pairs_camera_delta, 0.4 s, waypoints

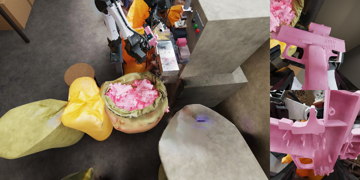R 90 -329 1004, 65 -48 59, 58 82 3, 64. L 93 -389 960, -27 95 -16, 48 -2 -88, 71. Camera 811, 0 -45 -89

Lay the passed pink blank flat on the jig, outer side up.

R: position x=+0 y=+0 z=+1 rotation rx=-0.5 ry=+0.1 rz=-0.3 grip=-22 | L: position x=-1 y=-2 z=-9 rotation rx=+0.0 ry=+0.3 rz=-1.1 grip=-53
